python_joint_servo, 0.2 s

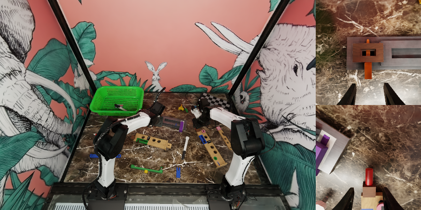R joints 13 108 74 -41 -1 -8, 390 -219 55, 23 6 -97, 34 -94 2, 43. L joints -34 112 78 -26 -11 -18, 406 61 76, 49 -12 -86, -23 -97 0, 42. Camera -122 54 879, 64 0 -77, 1 -100 1
right.servo_j([0.220, 1.890, 1.284, -0.715, -0.024, -0.142])
right.gripper.move(0.043)
left.servo_j([-0.601, 1.961, 1.356, -0.454, -0.198, -0.317])
left.gripper.move(0.042)

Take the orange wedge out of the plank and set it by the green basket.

left.servo_j([-0.581, 2.014, 1.371, -0.410, -0.186, -0.297])
